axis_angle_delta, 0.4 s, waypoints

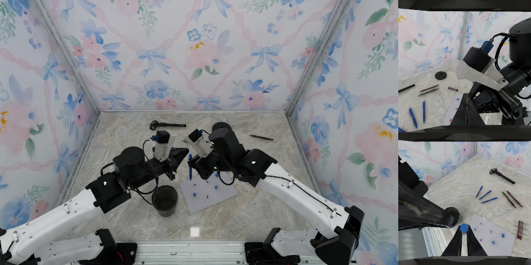R 231 -4 285, 35 70 -62, 79 -58 -21, 9. L 235 16 346, 60 -78 -15, -76 -62 19, 0. Camera -126 -18 888, 63 -1 -78, -1 -100 1

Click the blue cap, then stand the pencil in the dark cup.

right position: 0.1 0.0 0.0; rotation: -0.58 0.73 0.37 0.5; gripper: 0.0
left position: 0.9 -1.1 -1.0; rotation: 0.49 0.86 -0.13 1.6
